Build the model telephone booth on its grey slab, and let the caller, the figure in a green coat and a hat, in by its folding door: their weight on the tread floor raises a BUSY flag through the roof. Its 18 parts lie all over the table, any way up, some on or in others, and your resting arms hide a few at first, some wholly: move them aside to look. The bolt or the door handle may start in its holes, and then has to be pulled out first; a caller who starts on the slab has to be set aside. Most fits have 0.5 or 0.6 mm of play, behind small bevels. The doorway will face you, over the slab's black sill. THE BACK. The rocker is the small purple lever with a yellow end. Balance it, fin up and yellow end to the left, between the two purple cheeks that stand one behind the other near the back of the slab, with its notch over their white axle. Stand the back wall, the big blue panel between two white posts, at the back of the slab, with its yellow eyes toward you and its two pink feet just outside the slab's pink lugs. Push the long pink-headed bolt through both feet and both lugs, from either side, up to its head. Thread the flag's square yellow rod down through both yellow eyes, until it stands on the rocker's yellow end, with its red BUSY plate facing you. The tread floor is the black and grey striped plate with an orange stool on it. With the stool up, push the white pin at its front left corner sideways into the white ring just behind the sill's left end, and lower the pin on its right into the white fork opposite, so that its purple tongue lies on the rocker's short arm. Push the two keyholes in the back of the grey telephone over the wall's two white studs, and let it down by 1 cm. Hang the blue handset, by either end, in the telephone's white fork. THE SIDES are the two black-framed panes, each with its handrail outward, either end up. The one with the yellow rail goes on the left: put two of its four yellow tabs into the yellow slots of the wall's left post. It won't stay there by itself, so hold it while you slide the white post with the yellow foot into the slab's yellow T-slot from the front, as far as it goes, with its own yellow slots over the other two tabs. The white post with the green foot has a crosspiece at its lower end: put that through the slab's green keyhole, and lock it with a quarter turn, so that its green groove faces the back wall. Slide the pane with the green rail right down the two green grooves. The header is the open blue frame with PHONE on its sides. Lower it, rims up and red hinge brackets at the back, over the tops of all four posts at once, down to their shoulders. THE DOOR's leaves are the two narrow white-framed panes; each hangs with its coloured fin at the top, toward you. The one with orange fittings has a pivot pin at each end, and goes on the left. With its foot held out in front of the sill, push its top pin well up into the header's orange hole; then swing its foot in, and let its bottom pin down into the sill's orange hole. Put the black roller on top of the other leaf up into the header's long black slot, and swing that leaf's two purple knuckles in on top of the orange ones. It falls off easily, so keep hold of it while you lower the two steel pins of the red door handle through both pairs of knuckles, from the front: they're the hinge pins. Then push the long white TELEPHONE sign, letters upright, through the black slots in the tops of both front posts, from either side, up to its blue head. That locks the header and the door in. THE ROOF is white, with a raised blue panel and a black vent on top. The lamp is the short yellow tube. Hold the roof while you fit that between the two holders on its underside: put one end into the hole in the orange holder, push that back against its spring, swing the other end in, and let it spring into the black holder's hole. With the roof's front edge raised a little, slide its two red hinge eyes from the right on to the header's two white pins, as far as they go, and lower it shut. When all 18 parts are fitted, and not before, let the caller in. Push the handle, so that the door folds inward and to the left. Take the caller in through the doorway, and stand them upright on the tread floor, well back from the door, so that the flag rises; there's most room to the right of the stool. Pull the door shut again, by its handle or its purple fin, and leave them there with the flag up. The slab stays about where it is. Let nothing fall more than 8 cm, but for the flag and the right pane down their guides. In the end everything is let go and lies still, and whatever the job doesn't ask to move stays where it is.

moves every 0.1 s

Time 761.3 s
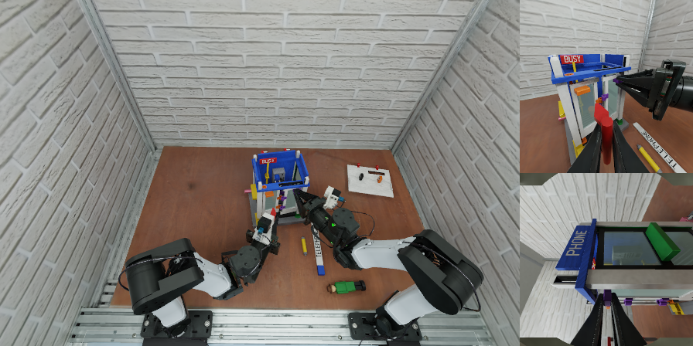C551 R532674372442501582501600500009 L516679352542500591591499458011

hold
R501496500502502501492
R501495500502503501492
R501495500502503501492
R501496500
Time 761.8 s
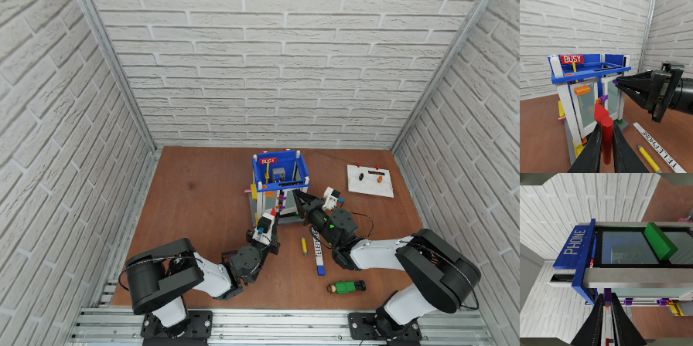C551 R532674372444500583501600500009 L516679352542500591591499458011

R501497500
R500499500500501500492
R499500500500502500492
hold
R499500500500503500492
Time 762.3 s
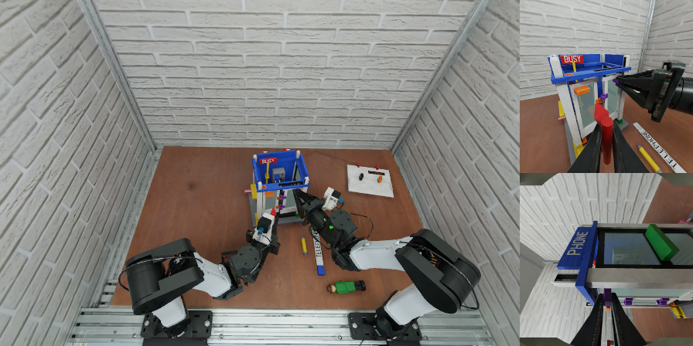C551 R532673372446500584501600501009 L516679352542500591591499458011

hold
R499500501500503500492
hold
R499500502500503500492
R499500502
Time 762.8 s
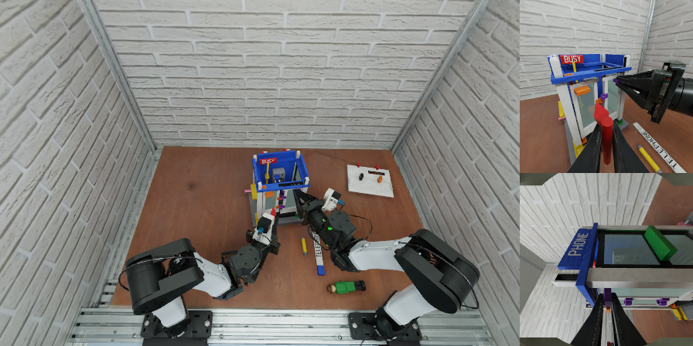C551 R532673372449499586501600501009 L516679352542500591591499458011

R498500502500503500492
R498500502500503500492
R498500502499503500492
R498500503499503500492
R499499502
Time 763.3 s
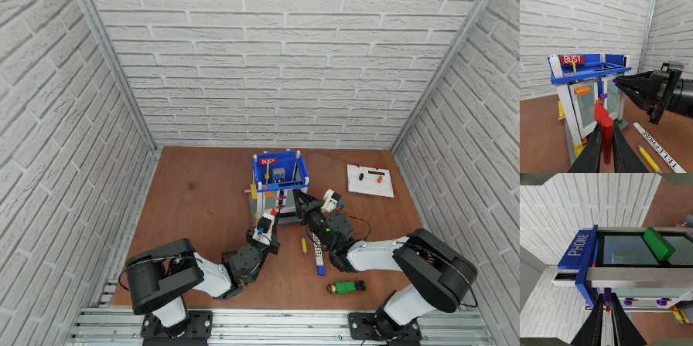C551 R532673372452500588501600501009 L516679352542500591591499458011

R499499502500503500492
hold
R499501501499503500492
hold
R499500501500503500492
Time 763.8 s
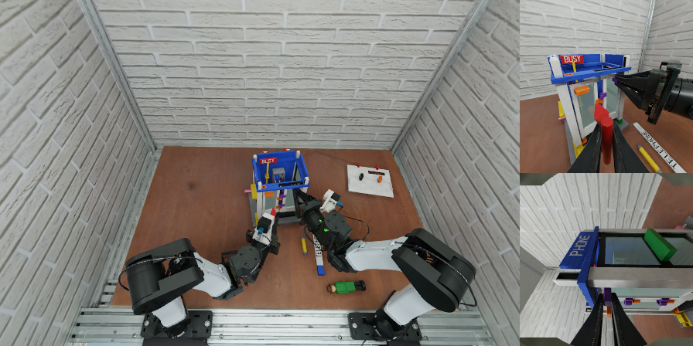C551 R532673373455499589501600501009 L516679352542500591591499458011

hold
R499501501499503500492
hold
R499499501500503500492
hold
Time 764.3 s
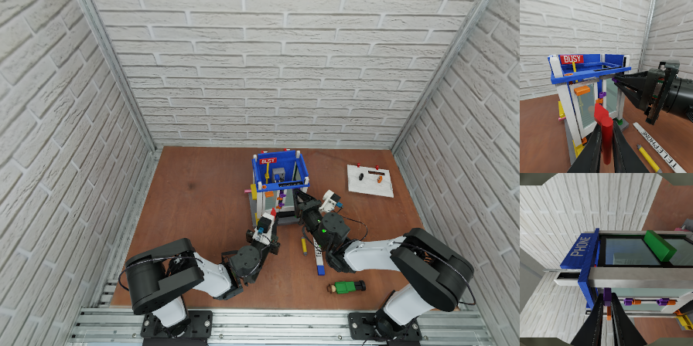C551 R532673373458499591501600501009 L516679352542500591591499458011

R499502501499503500492
R499501501499503500492
hold
hold
R499502501499502500492
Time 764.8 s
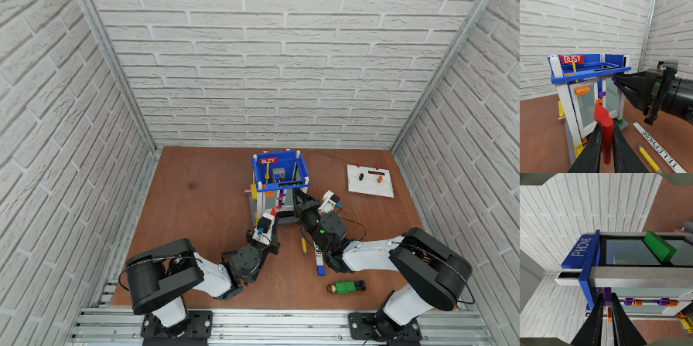C551 R532673373461499592501600501009 L516679352542500591591499458011

R499502500
R498502500
R499502500
hold
hold
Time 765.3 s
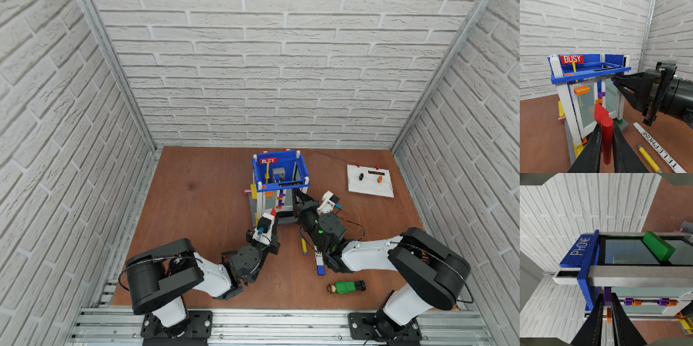C551 R531673373462500592501600501009 L516679352542500591591499458011

hold
hold
L508500505500503501491
L517501511499507502491
L521500516499507501491
L524498518499507501491
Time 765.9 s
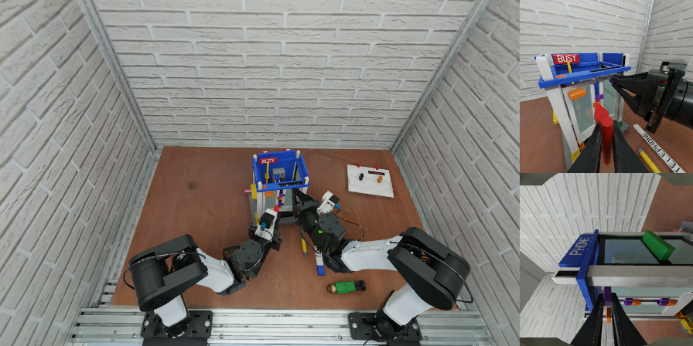C551 R531673373462500592501600501009 L518680356544501590590500456011

L522497517500506500491
L519497516500506500491
L515498512500504500491
L511497511500503500491
L508497510
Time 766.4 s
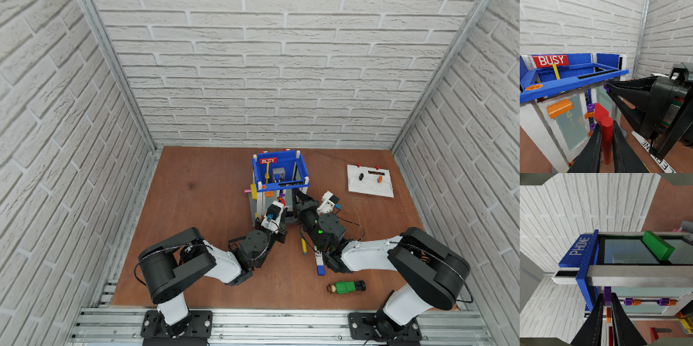C551 R531673373462500592501600501009 L523679361548501588588499452011

L505496511
L503497510
L503497509500501499491
L502498509501500499491
L502497509
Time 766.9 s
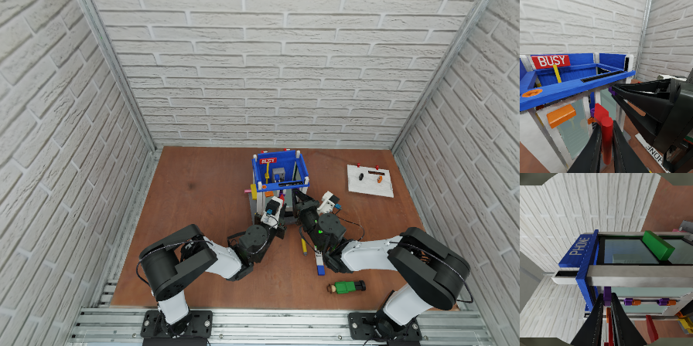C551 R531673373462500592501600501009 L522680365547502588588500453011

L503496507
L504493504
L505493503
L504493502
L504493502
L504493502
L503494502
